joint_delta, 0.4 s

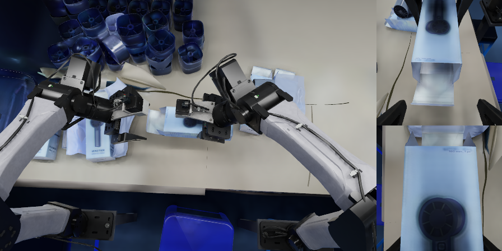R joints 36 98 79 -51 -20 -48, 277 -28 142, 6 48 -87, 100 -4 4, 70. L joints -12 87 62 -49 51 72, 271 126 155, 1 -79 -62, -100 0 -2, 92. Camera 53 -4 802, 31 2 -95, 5 -100 0

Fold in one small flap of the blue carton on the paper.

R493508496494459481496 L465508470581518428500
